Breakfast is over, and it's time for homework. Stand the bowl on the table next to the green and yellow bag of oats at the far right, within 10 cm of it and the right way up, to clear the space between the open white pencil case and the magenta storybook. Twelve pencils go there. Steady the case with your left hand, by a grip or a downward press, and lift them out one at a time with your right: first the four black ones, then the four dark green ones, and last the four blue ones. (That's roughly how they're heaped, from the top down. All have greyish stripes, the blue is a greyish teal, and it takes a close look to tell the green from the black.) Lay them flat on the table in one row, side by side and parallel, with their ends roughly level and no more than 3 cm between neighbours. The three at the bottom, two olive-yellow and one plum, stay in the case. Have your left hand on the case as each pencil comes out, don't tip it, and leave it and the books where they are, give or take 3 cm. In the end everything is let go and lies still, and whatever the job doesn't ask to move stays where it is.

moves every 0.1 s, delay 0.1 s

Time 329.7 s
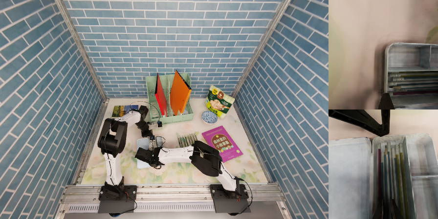C550 R482714342492577563599502511010 L479711366540591493518484403000

R501504499 L497508495498500502500
R500504499 L497508495498500502500
R500503499 L497508495498500502500
R500503499 L497508495498500503500
R500503499 L497508495498500503500
R500503499 L497508495498500502500
R500503499 L497508495498500502500
R500503499 L497508495498500502500
R500503499 L497508495498500502500
R500503499 L497508495498500502500
R500502499 L497508495498500502500
R500502499 L497508495498500502500
R500502499 L497508495498500502500
R500502499 L497508495498500502500
R500502499500500499490 L497508495498500502500
R500502499500500499490 L497508495498500502500
L497508495498500503500
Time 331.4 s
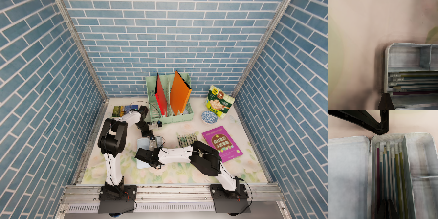C550 R482715343492577563599501511003 L479711366540591493518484403000

L497508495498500503500
L497508495498500502500
L497508495498500502500
L497508495498500503500
L497508495498500503500
L497508495498500502500
L496508496498500502500
L497508495498500503500
L497508495498500503500
